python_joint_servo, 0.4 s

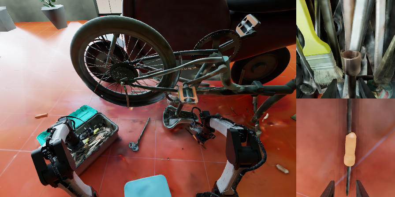R joints -3 107 68 -53 0 -33, 318 -323 32, -3 1 -100, 50 -86 -2, 31. L joints 28 104 75 -61 0 75, 289 461 72, -1 0 -100, -73 -68 1, 32. Camera -79 33 887, 69 -1 -72, -4 -100 -2
right.servo_j([-0.044, 1.865, 1.188, -0.923, -0.006, -0.572])
right.gripper.move(0.031)
left.servo_j([0.481, 1.821, 1.302, -1.059, -0.001, 1.304])
left.gripper.move(0.032)

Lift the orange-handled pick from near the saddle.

right.servo_j([-0.046, 1.894, 1.155, -0.842, -0.006, -0.573])
right.gripper.move(0.030)
